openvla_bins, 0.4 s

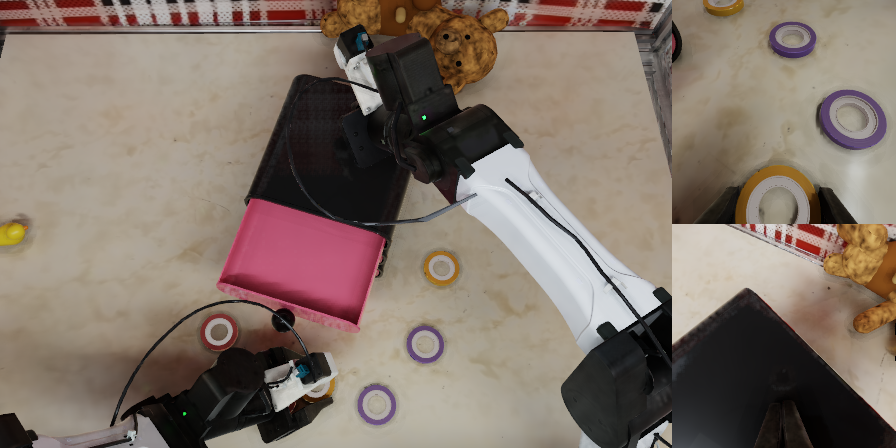R 31 -137 797, -35 -27 90, 86 -47 20, 0. L -29 217 851, 72 -5 69, 38 86 -34, 52. Camera 885, 1 -37 -93

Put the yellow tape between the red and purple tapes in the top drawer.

128 128 128 128 128 128 0 101 132 80 114 98 125 120
